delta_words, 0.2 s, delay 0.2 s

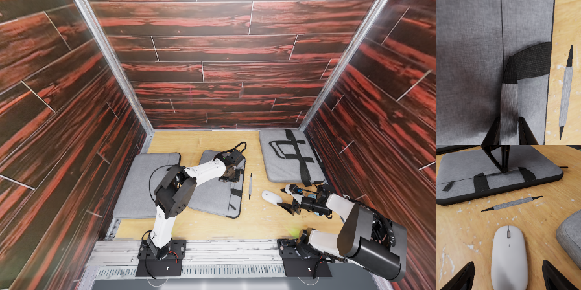R 318 733 250, -75 51 42, 49 0 87, 77. L 82 757 364, 28 95 17, 94 -23 -24, 18. Camera 801, 0 78 63, 100 1 0

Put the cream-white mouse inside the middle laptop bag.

R right 4 down 11 near 1 tipright 1 open 1 L left 1 up 14 tipnear 3 cw 1 close 18
